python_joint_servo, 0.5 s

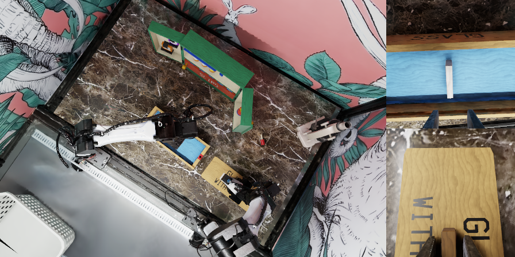R joints -24 95 42 -51 -36 -114, 211 -292 20, 5 61 -79, 100 -9 0, 26. L joints -50 114 101 -76 0 -45, 244 7 126, 0 -2 -100, -10 -99 2, 29. Camera 203 -116 1229, 10 7 -99, 53 -85 0
right.servo_j([-0.420, 1.662, 0.736, -0.896, -0.636, -1.989])
right.gripper.move(0.026)
left.servo_j([-0.873, 1.986, 1.767, -1.327, -0.007, -0.792])
left.gripper.move(0.029)

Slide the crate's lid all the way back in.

right.servo_j([-0.420, 1.662, 0.736, -0.894, -0.636, -1.989])
right.gripper.move(0.000)
left.servo_j([-0.875, 1.999, 1.774, -1.333, -0.017, -0.808])
left.gripper.move(0.030)
